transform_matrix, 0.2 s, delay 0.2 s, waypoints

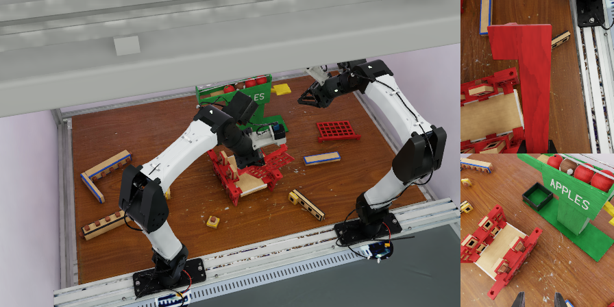R 303 -174 310, 49 57 -66, 69 -72 -10, 24. L 143 9 260, 3 -57 -82, -99 7 -9, 12. Camera -598 311 1164, 65 -19 -74, -27 -96 1
right matrix: 0.534 0.690 0.488 0.303 0.409 -0.717 0.565 -0.174 0.740 -0.103 -0.665 0.310; gripper: 0.024
left matrix: -0.108 -0.994 0.033 0.143 -0.816 0.069 -0.574 0.009 0.568 -0.089 -0.818 0.260; gripper: 0.012

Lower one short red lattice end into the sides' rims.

right matrix: 0.331 0.900 0.283 0.289 0.599 -0.432 0.674 -0.181 0.729 -0.053 -0.683 0.286; gripper: 0.025
left matrix: -0.067 -0.996 -0.061 0.110 -0.948 0.083 -0.306 0.027 0.310 0.037 -0.950 0.205; gripper: 0.000
